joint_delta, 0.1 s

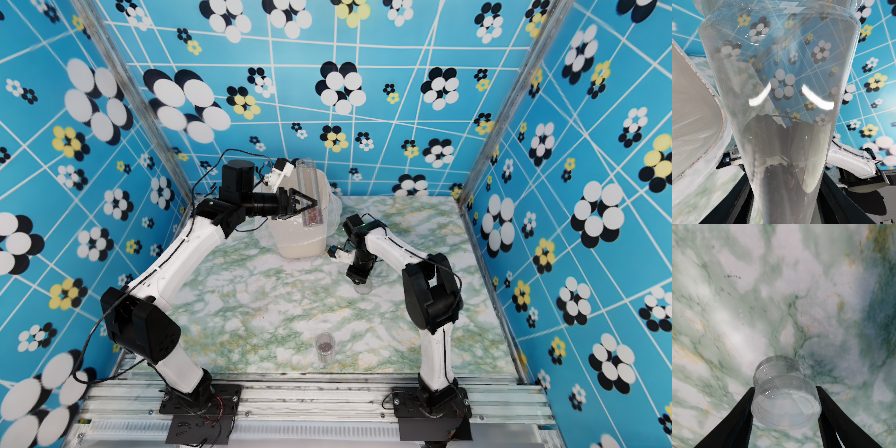R joints 26 116 89 -60 -1 -39, 353 -128 56, 3 3 -100, 91 -42 2, 55. L joints -20 97 96 -25 50 -35, 392 24 352, 27 -91 -30, -46 -40 79, 54. Camera -103 -50 899, 62 0 -78, 1 -100 0

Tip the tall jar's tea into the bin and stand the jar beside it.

R494504483482506494493 L509517538500516465494
